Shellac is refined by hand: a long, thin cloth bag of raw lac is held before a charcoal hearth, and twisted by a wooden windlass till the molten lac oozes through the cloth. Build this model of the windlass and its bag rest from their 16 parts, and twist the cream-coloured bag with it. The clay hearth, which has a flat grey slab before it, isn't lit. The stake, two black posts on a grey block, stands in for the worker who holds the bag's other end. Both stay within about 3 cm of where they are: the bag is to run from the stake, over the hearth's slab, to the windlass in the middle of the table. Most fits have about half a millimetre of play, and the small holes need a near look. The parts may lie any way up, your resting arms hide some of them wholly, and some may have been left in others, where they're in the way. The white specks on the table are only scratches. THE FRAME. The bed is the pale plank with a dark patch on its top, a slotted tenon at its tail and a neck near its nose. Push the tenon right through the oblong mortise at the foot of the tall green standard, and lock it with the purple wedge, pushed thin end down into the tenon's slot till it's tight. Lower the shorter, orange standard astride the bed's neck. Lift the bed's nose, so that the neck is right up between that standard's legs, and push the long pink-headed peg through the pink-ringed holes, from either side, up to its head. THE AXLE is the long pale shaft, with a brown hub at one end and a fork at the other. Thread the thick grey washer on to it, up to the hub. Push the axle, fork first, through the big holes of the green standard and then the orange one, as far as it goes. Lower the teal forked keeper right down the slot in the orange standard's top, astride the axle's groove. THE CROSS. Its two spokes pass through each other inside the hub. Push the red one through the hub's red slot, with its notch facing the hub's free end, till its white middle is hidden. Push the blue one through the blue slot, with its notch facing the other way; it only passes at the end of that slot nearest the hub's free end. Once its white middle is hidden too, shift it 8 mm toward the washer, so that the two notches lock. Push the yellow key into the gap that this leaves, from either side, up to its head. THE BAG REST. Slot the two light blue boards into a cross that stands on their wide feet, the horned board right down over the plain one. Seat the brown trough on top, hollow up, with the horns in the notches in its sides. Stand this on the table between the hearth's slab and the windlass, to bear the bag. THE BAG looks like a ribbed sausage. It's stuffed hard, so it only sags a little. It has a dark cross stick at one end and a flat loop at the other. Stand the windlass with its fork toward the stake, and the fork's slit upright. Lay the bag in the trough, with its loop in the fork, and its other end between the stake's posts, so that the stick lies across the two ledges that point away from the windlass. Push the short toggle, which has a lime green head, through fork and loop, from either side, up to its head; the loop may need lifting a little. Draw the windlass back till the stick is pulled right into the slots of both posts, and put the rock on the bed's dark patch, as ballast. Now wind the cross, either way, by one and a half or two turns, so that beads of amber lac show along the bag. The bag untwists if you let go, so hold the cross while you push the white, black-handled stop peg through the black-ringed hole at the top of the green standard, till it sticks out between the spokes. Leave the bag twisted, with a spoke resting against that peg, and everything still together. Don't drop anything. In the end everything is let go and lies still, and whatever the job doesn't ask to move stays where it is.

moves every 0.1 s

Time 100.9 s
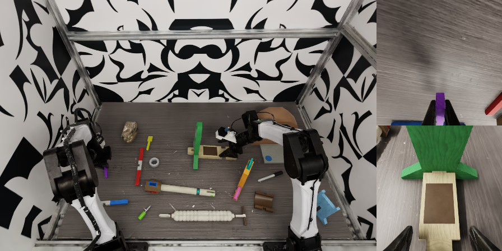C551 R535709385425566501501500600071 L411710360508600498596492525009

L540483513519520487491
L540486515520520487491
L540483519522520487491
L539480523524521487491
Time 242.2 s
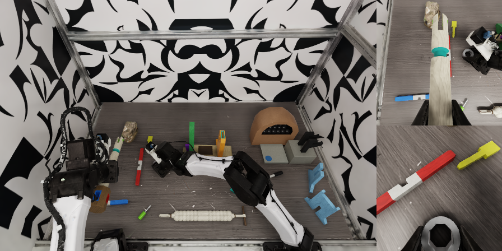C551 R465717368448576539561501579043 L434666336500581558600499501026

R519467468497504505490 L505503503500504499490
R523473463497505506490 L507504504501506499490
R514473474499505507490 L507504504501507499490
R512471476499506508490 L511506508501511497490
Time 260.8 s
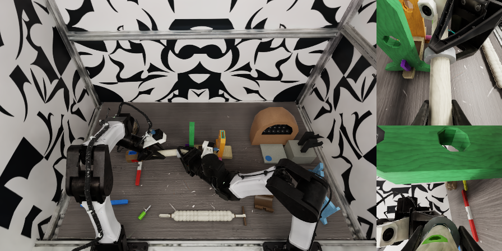C551 R490685363431520570513598485043 L475687361582557497499496400026

R497503498486504498490
R498503498486504498490
R499503498486504498490
R500503498486504498490
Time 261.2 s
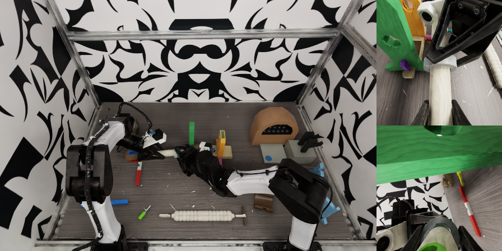C551 R487685363432528568513596473043 L475688361582557497499496400026

R500502498486504498490
R502502497485504498490
R503502497484504497490
R505502497488504497490
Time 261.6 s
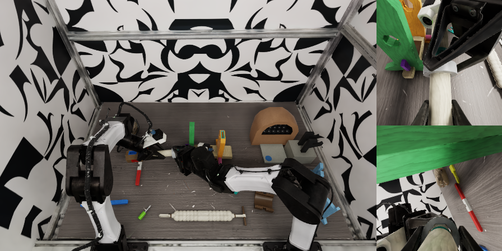C551 R485686363433536565512591461043 L475688361582557497499496400026

R507501497492503497490
R508501497496503498490
R508500498497502498490
R508500498498502497490
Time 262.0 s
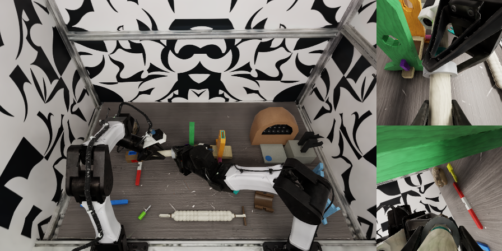C551 R485686362434538564511590458043 L475688361582557496499495400026

R508500498498502497490
R507501499498502497490
R505501500
R504501501
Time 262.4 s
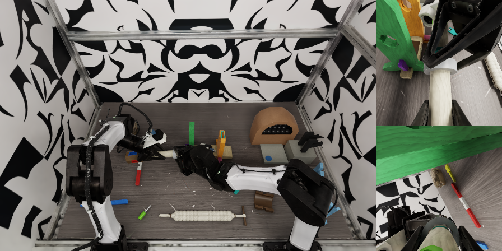C551 R487685362435541564513589456043 L476687360582557496499494400026

R502501501
hold
hold
hold
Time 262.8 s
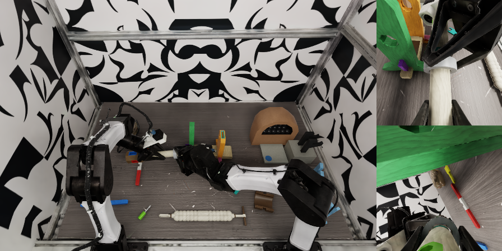C551 R487686362436541564513589456043 L476688361582557496499494400026

R500501501500500500514
R500501500500500500512
R500500500500500500509
R498498500
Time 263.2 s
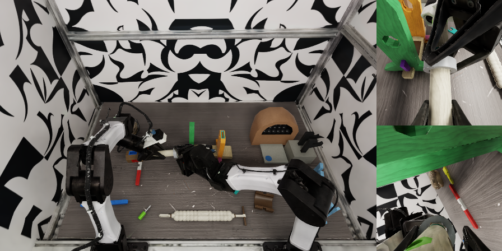C551 R488686362436543564514588455055 L476688361582557497499496400026

R498497501
R498497501 L500500498
R504493496 L500500498
R509491491 L500500498
R509491490 L500500498
R511493488
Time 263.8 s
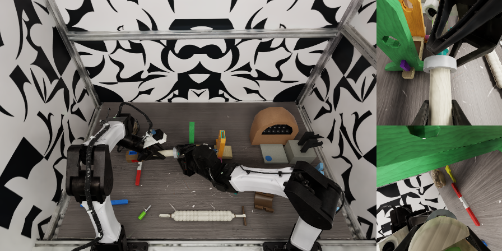C551 R489683360436541565512589456055 L476688361582557497499496400026

R510498488
R511502488
R510502489
R509502490
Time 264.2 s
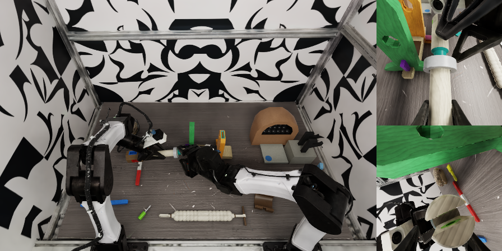C551 R491681358435540565511589457055 L476688361582557496499496400026

R509503490
R509504489
R509504490
R507505492
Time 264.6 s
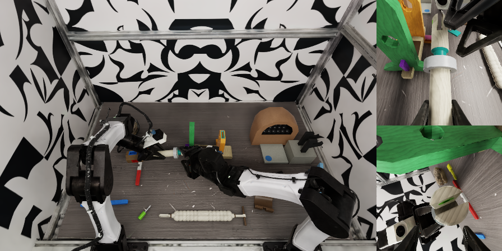C551 R493679356435539565511590457055 L476688361582557496499495400026

R505506494
R504508495
R504509495
R503507496
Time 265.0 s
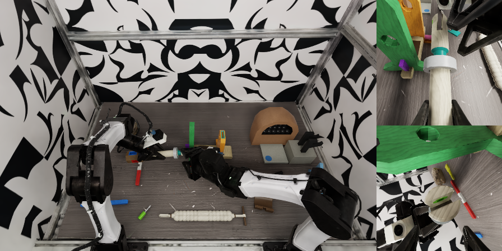C551 R494681355436541565513589456055 L476688361582557496499495400026

R502503498
hold
hold
hold
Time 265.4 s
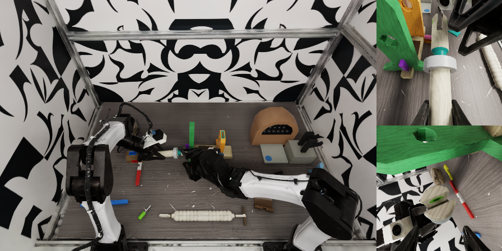C551 R494681355436542565513589456055 L476688361582557496499495400026

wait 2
R504494502503497499500 L488500505501500503490
R509488504505494497500 L477501510501499506490
R513482503507490494500 L465503516501500509490
R515478503509487492500 L456506522502501512490
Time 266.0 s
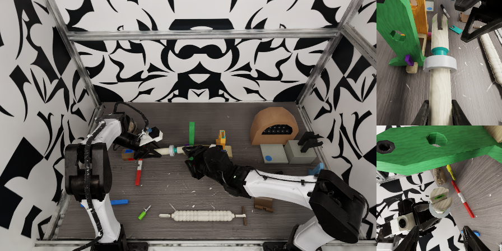C551 R497677355434540564516590460055 L470687364581559498501496400026

R514479501509485490500 L453510521500502514490
R508489498507487491500 L466510511499503512490
R507489498507486491500 L478508517499503510490
R507485498508484491500 L486507526498504509490
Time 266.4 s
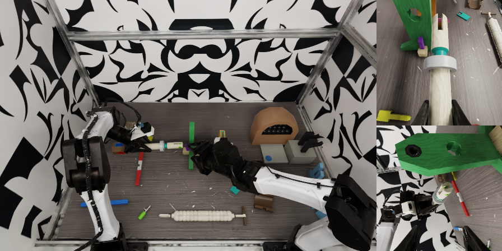C551 R502673356431541559527591468055 L460688371576565499502497400026

R510479500509483491500 L487506538499503508490
R513468501512480490500 L500507535499503507490
R514461500514477489500 L514507526497503505490
R517460498516475487500 L516506512496502504490
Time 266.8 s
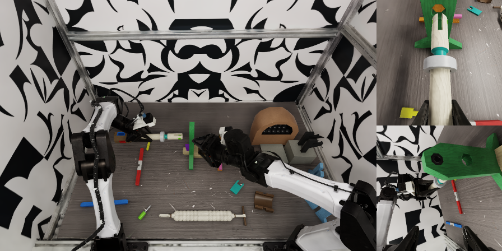C551 R509664358427542553539590482055 L461688383574568499499499400026

R518462495516473486500 L510506505496501504490
R518467493515472485500 L500506500497499504490
R518470493514472485500 L495506501498499504490
R517475493514471485500 L494506502498499504490
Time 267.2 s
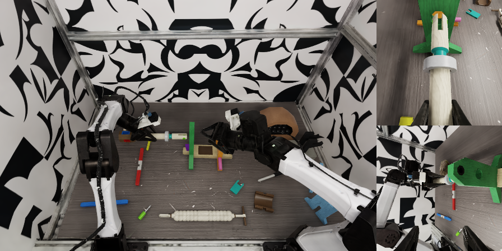C551 R516652360422545544551586505055 L464688383573568496498497400026

R517479492513471485500 L494506502499500504490
R516487494513471484500 L495505502499500503490
R515496496512471484500 L496504502
R514505498511472484500 L497503501
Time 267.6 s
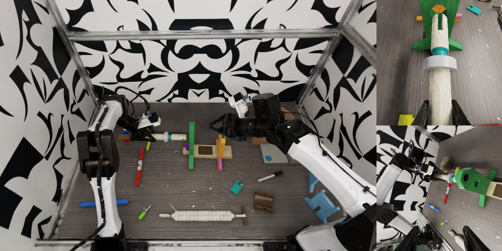C551 R523644361420550533559575529055 L463689383571570496498496400026

R514508499511472485500 L498501501
R514510501511472486500
R514512502512472486500
R513517504512472487500
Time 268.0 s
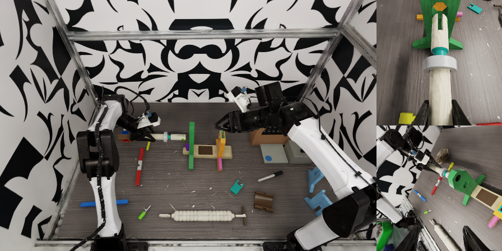C551 R528645365423559523561560551055 L463689383571570496498496400026

R512521505512472487500
R511527507511472488514
R511530509511472488514
R510534510511472489515
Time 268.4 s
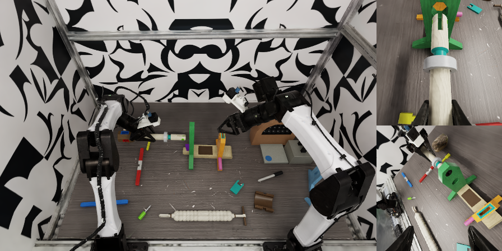C551 R532653369428568512554544572070 L463690383571570496498496400026

R510536512512473489508
R510537514512474489509
R511537516513474488506
R512538518513475488508
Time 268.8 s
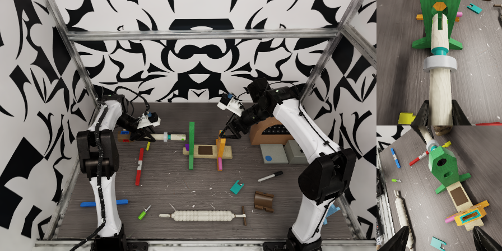C551 R534663374435576505539528588081 L463690383571570496498495400026

R513539518513475488506
R510529512508482492500
R510526511507483493500
R509524511507484493500
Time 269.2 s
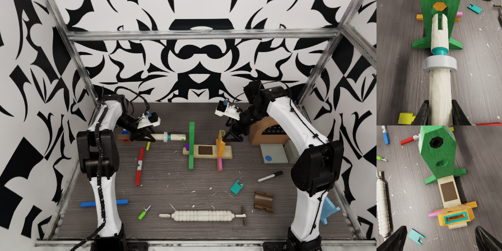C551 R537671379442581503524514596086 L463690383571570496498495400026

R509524512506485493500
R507521508503489495500
R507520507501491496500
R506518506501492497500
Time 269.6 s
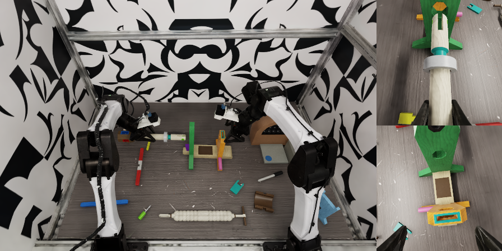C551 R538675381447585503514505599086 L463690383571570496498495400026

R505518506501492497500
R505518506500493497500
R504517507500494498500
R504516507500494498500
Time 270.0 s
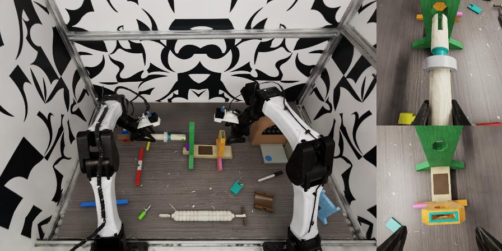C551 R539679383450587502507502600086 L463690383571570496498495400026

R504515507500494498500
R503513506500495499500
R502511505498496500500
R502510503497498500500
